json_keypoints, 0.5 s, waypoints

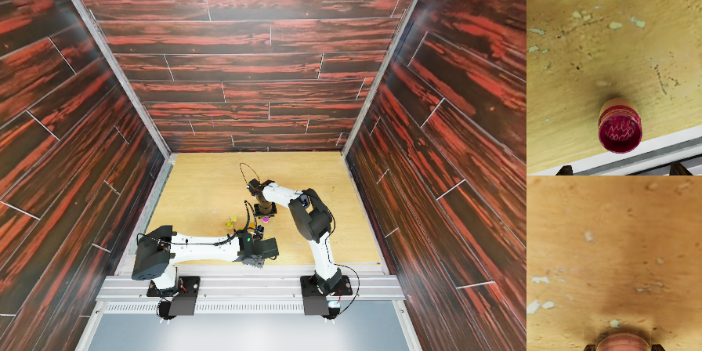R 302 -66 19, -1 -1 -100, 16 -99 0, 31. L 101 -15 65, 20 -5 -98, -30 -95 -1, 56. Camera -112 -56 884, 62 0 -79, 0 -100 0
{"right": {"points": [303.4, -65.1, 138.7, 298.3, -40.6, 18.6, 306.5, -90.9, 18.8]}, "left": {"points": [76.9, -9.2, 182.5, 89.5, -51.4, 64.6, 112.6, 20.9, 65.6]}}

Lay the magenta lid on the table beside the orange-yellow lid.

{"right": {"points": [303.3, -66.2, 133.0, 298.2, -46.7, 13.0, 304.7, -87.0, 13.1]}, "left": {"points": [88.1, -12.3, 140.9, 100.9, -55.3, 23.3, 123.8, 16.6, 23.8]}}
